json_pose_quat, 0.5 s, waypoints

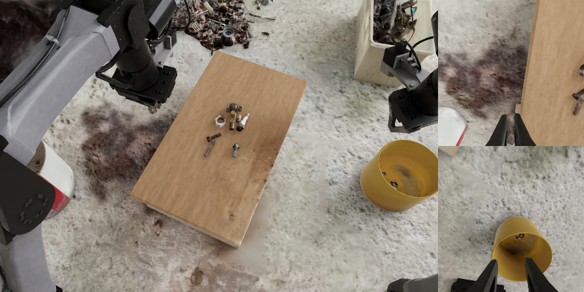R 323 -336 193, 13 -1 -99, 31 -95 5, 33. L 375 126 187, 11 -5 -99, -32 -95 1, 9. Camera 2 -3 723, 46 1 -89, 0 -100 -1
{"right": {"position": [0.323, -0.336, 0.193], "rotation": [0.014, 0.985, 0.160, 0.064], "gripper": 0.033}, "left": {"position": [0.375, 0.126, 0.187], "rotation": [0.017, 0.985, -0.163, 0.057], "gripper": 0.009}}

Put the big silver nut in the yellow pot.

{"right": {"position": [0.369, -0.230, 0.208], "rotation": [0.023, 0.875, 0.475, 0.090]}, "left": {"position": [0.378, 0.272, 0.212], "rotation": [0.009, 0.994, -0.013, 0.109], "gripper": 0.004}}
